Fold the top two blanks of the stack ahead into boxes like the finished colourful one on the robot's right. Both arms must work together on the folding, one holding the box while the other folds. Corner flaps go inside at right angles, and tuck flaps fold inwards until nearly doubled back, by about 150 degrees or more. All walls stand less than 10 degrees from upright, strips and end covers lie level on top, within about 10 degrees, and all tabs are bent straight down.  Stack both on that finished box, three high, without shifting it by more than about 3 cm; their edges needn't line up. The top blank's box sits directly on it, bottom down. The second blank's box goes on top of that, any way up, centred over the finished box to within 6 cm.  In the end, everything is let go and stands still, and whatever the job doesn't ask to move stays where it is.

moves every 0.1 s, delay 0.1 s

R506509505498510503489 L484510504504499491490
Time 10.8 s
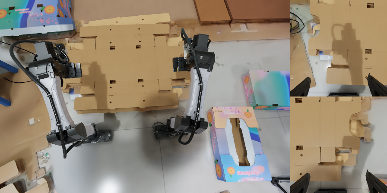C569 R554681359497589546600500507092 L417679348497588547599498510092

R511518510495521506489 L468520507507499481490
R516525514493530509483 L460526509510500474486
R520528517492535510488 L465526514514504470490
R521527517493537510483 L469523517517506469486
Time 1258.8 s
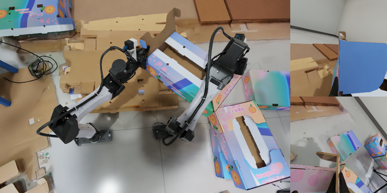C569 R608651345576549542565447445003 L510659371561486578572470438003

R502510503498502503498 L498506499
R502506501 L499502499
R502503500 L499499499
R502500499 L499496498
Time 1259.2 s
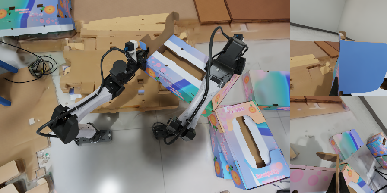C569 R607654346574552542567447447003 L510662371561490578573470439003

R502499498 L499495498
R502499498 L499495498
R502499498 L499495498
R502499498 L500495499
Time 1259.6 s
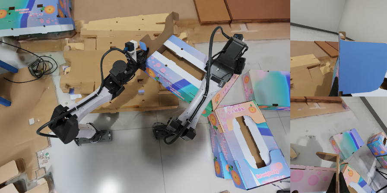C569 R607654346574553542567448447003 L510662371561490579573470439003

R502498498 L500496499
R502498498 L500496499
R502498498 L500497499
R501499498 L500497499
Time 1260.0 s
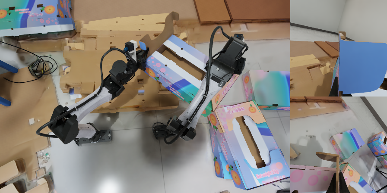C569 R607654346574553541567449446003 L509662371561489579573470439003

R501499498 L500497499
R502499499 L501498499
R502499499 L501497499
R501499499 L501498499
L500498500
L500498500
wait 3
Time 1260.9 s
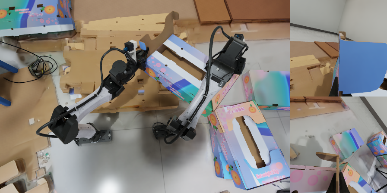C569 R608654346575553541566448446003 L509662371561489579573470439003

R491501511500497499498 L489500503500498500497
R482502523500495500498 L478502507500496500497
R474505533501493501498 L468504511500494500497
R472507536501493502498 L465509513499493501497
R482506523500496501498 L478509509499496501497
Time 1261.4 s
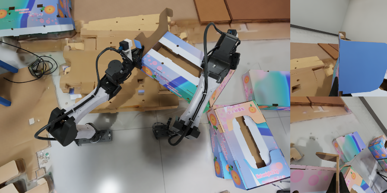C569 R602654353573552545569448449003 L502661373556487582576470443003

R482505522501496501498 L479510508499497501497
R478504524501495501498 L476512509499496501497
R473506532501494501498 L470514511499495502497
R472508534501494502498 L469516512499495502497
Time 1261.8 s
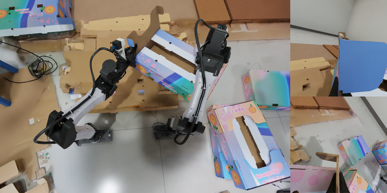C569 R594656362570552549571448454003 L494661376551487585580470448003

R481506522501496501498 L480515509498497502497
R482507522501496501498 L481515508498497502497
R478507525502495501498 L478516508499497501497
R482507522502496502498 L481516507499497502497
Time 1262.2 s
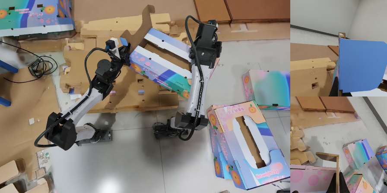C569 R587658370567552552574448458003 L486663378546487588583470452003

R481510523501495502498 L481519509498497502497
R478510526501495502498 L479519509498497502497
R473513532501494502498 L473522511498495502497
R471516535501493502498 L472525512497495502497
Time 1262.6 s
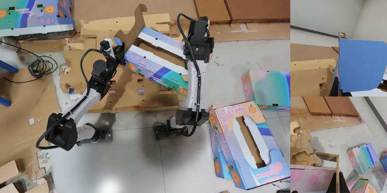C569 R581661378564553556576448462003 L479666381541486590585471457003

R471515534501493502498 L473524511497495502497
R471515532501494502498 L473525511497495502497
R481511521501496502498 L483523508497498502497
R481510522501496502498 L483523508497497502497
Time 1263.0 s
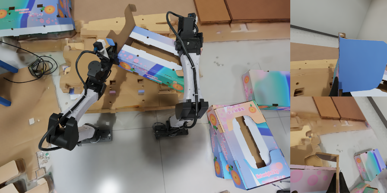C569 R571666389559553561580449468003 L469670384534486593589471464003

R478510525501495502498 L481524509497497502497
R472513532501493502498 L476528510496495502497
R470516534500492502498 L476531510495495503497
R480511523500495502498 L486527508495498503497
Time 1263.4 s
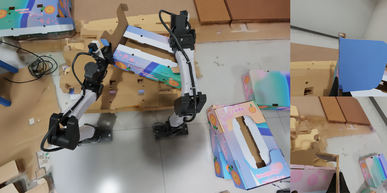C569 R563669397555553564582449473003 L461672385527485595591471470003

R479509522501495502498 L486526507495497503497
R475508525502493502498 L483526506496496502497
R469511531502491502498 L477529506496494502497
R467514534500491502498 L476533506494494502497
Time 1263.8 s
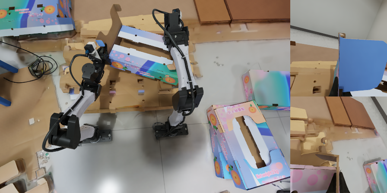C569 R556672404551553568583450478003 L455674386521484596593472475003

R477511523500493502498 L485530506494496502497
R477509523501493502498 L486529505494496502497
R473508524501492503498 L484529504495496502497
R469510528501491503498 L480531504495494502497
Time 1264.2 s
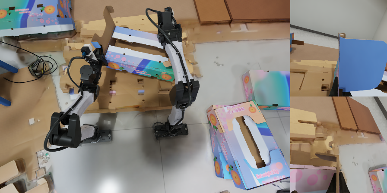C569 R548675412545554571585450484003 L448678386514485598594472482003

R470512527500491503498 L482532504494495502497
R475511523500493502498 L486530504494496502497
R483505516501495502498 L491525503494498501497
R485504513501495502498 L493523503494498501497
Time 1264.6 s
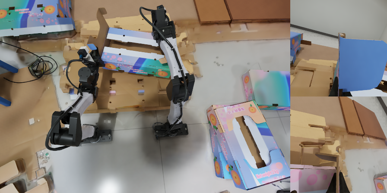C569 R540679419540555573586450490003 L442681386507485599596473489003

R486503512501495503498 L494523503495499501497
R485503513502495503498 L493524503495498501497
R485504513501495502498 L494524503494499501497
R487504511501496502498 L496524504494499501497
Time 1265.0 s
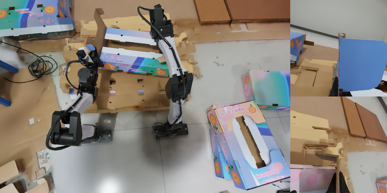C569 R537680422538555575587450493003 L440682386504484599596472492003

R487504510501496502498 L496524504494499501497
R488503509501496502498 L496524503494500501498
R487503510501496503498 L495524503494500501497
R488503509501496503498 L496523503494500501497
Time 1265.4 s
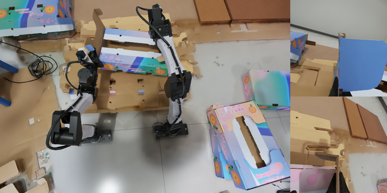C569 R535681424536555575586450495003 L439683386502485599596472494003

R491502507501497503498 L498522504494500501497
R493501506501497502498 L500522504494501501498
R493500505501497502498 L500522504494501501497
R493500505501498502498 L500521504494501501497
R493500505501498502498 L500522504494501501498
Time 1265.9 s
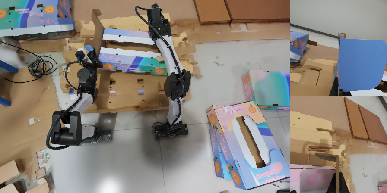C569 R534681425535555576587450496003 L438683386501485599596472495003

R494500504501498502498 L500520503494501501498
R495497502502498502498 L501517502495502501497
R496494501502498502498 L502512502496502501498
R497494500502499502498 L503510502497502501497
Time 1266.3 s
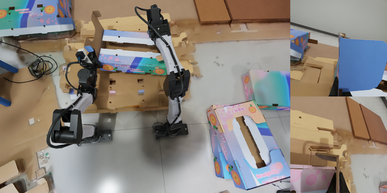C569 R533683426534556575587451497003 L437686386500487599596472496003

R498494500 L504507501498502501497
R498494499 L503505500
R498494499 L503502500
R499494499 L503501500
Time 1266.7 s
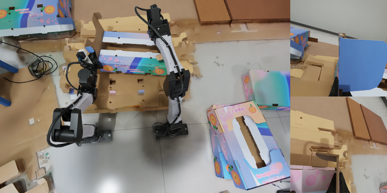C569 R533683426534556576587451498003 L437688386501489599596473496003

R499494499 L502500500
R499494499 L502499500
R500495499 L502499500
R500496499 L502499500
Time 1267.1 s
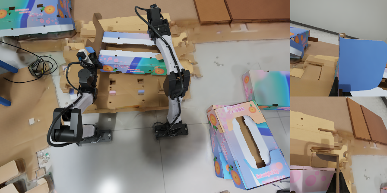C569 R533683426533556576587451498003 L437688386501489599596474496003

R500497499 L502499500
R500497499 L502498500
R500497499 L502498500
R500497499 L502499500
R501497499 L502499500
R501497499 L501499500
R501498499 L501498500
R501498499 L501499500
R501498499 L501498500
R501498499
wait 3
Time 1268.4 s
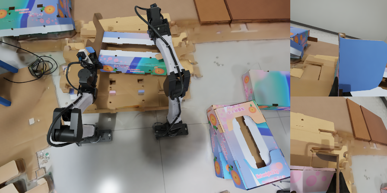C569 R532682426533556576588452497003 L437689387501490599596474496003

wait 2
R501502500 L500501499
R501504499 L500503499
R501508498501500500498 L500507498
R501514497 L500512497501500500497
R502521497499500499498 L500519497
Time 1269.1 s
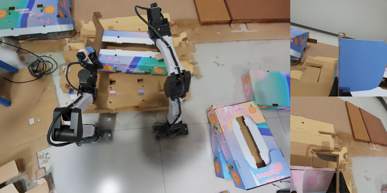C569 R532680426532553578588453496003 L437688386502487599596474495003

R502524497498500499498 L500521498499500500498
R502522498 L500517498
R502519497498500498498 L500515498
R502517497 L500513498499499501498
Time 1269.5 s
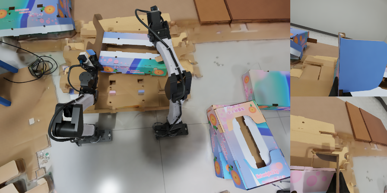C569 R532683425532552579589454495003 L437691386502485599596474494003

R503515497 L500513498
R503516498498501498498 L499514498
R503517498497501498498 L499513499
R503516498497501498498 L499512499
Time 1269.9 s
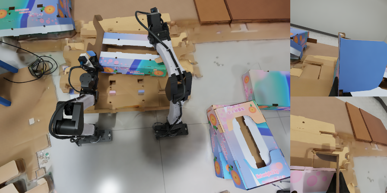C569 R532685425531551580589454495003 L437693385502484599596474494003

R503515498497501498498 L498512499
R503514498498500498498 L498510499
R503513498498500498498 L498509499
R503512498497501498498 L498508499
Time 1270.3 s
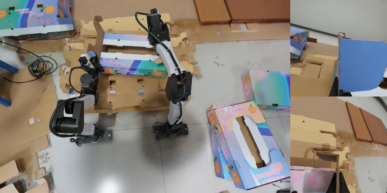C569 R532686425531551580589454495003 L437694385502485599596474494003

R503511499497501498498 L498508499
R503510499497500498498 L498508499
R503510499497500498498 L498508499
R503510499497501498498 L498507499
R502509499497500498498 L498507499
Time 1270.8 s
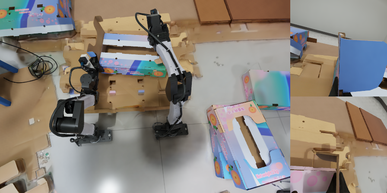C569 R532687425531551580589454495003 L438695385502485599596474494003

R502509499497500498498 L498506499
R502508500498500498498 L498506499
R502507500 L498506499
R502505500 L498506499
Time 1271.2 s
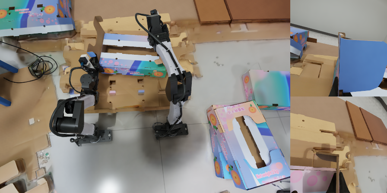C569 R532688424532552580589454495003 L437695385502484599596474494003

R501503500 L499505500
R501503500 L499505500
R501503500 L499505500
R501502500 L499504500
L499503500
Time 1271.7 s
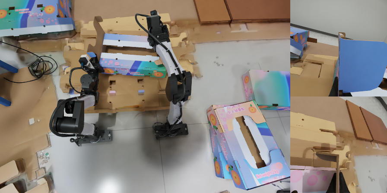C569 R532689424532552579588454495003 L438695385502484599596474494003

L498502500
L498502500
L499501500
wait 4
R499502500 L499502501
R499504500 L499502501
R500505500 L499503500
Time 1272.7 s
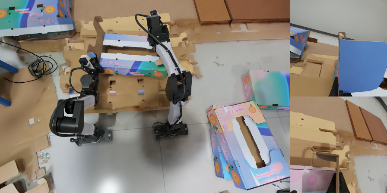C569 R533689424532552579588453495003 L437695385501485599596474495003

R500505500 L499504501
R499505500 L499505501
R498504500 L499506501
R499504500 L500505501
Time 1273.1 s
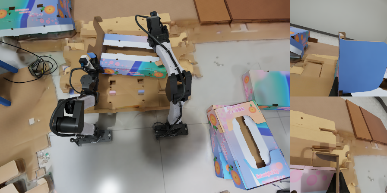C569 R533690424533552579588452495003 L437696385501484599597474495003

R499504500 L500505501
R498504500 L500505501
R497503500 L500505501
R497503500499500502514 L500505501
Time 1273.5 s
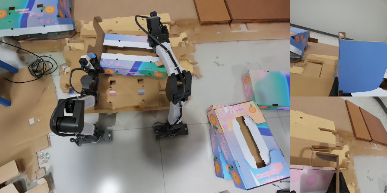C569 R533690424533551579587451495003 L437696385501484599597474495003

R498503500499500502505 L500504502
R498503500 L500504502
R499501501 L500503502
L501503502
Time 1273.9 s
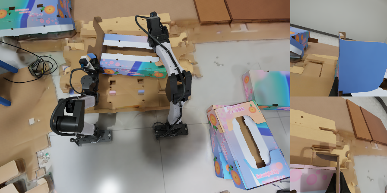C569 R533691424533552579587451496004 L437696384501484599597474495003

L501503502
L501503502
L500503502
L500503502
